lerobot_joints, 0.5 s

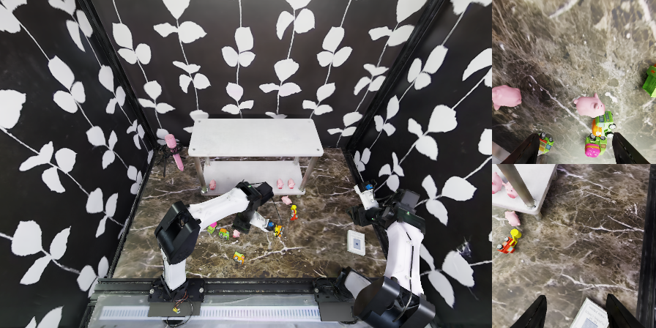R joints -34 61 51 -53 -30 -43, 251 -372 180, 62 18 -77, 27 -96 -1, 58. L joints -50 106 83 -67 -6 61, 231 57 94, 6 7 -100, -93 36 -3, 70. Camera -110 60 906, 63 -1 -78, 0 -100 1
{"right_j1.pos": -34.4, "right_j2.pos": 60.5, "right_j3.pos": 51.2, "right_j4.pos": -53.0, "right_j5.pos": -29.7, "right_j6.pos": -42.6, "right_grip.pos": 63, "left_j1.pos": -50.5, "left_j2.pos": 106.3, "left_j3.pos": 82.9, "left_j4.pos": -67.5, "left_j5.pos": -6.3, "left_j6.pos": 61.1, "left_grip.pos": 76}

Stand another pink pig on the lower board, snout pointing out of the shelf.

{"right_j1.pos": -34.4, "right_j2.pos": 60.5, "right_j3.pos": 51.2, "right_j4.pos": -53.0, "right_j5.pos": -29.7, "right_j6.pos": -42.6, "right_grip.pos": 64, "left_j1.pos": -56.2, "left_j2.pos": 108.6, "left_j3.pos": 80.5, "left_j4.pos": -70.4, "left_j5.pos": -15.8, "left_j6.pos": 59.7, "left_grip.pos": 75}
